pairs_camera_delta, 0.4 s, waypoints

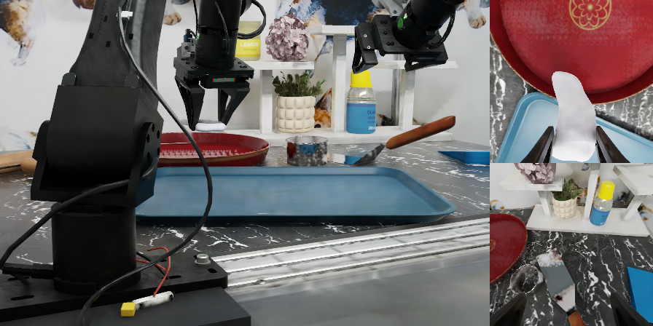R 223 -156 971, -24 40 88, 96 -5 29, 91. L -55 -63 902, -13 90 42, 89 -8 45, 44. Camera 187, 0 -98 -18

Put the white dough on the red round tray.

R: position x=-100 y=+53 z=-16 rotation rx=-27.2 ry=-2.8 rz=-10.9 | L: position x=-71 y=-16 z=+76 rotation rx=-0.6 ry=+28.7 rz=+5.8 grip=-44
